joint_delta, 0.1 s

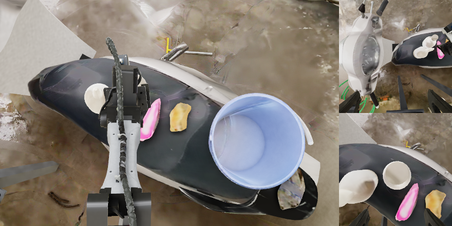R joints 27 121 74 -19 3 -8, 419 -29 995, 39 14 -91, 54 -83 10, 75. L joints 12 77 99 -84 6 12, 275 271 1321, 48 -1 -87, -3 -100 -1, 93. Camera 280 -104 1853, 16 -6 -99, 44 -89 13

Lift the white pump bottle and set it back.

R505487506509501489501
